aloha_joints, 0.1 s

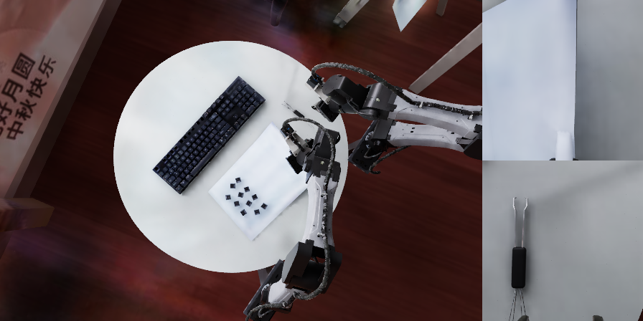R joints 11 58 36 -41 6 13, 238 -280 87, 46 -2 -89, -5 -100 0, 38. L joints -70 121 92 -44 -19 -50, 215 -111 57, 40 -15 -90, -29 -96 3, 8. Camera 272 103 1031, 6 -9 -99, -81 -58 0
[-1.217, 2.113, 1.611, -0.768, -0.327, -0.879, 0.09, 0.196, 1.019, 0.623, -0.709, 0.110, 0.224, 0.41]

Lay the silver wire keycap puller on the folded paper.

[-1.189, 1.927, 1.506, -0.744, -0.344, -0.878, 0.00, 0.196, 1.019, 0.623, -0.709, 0.110, 0.224, 0.41]
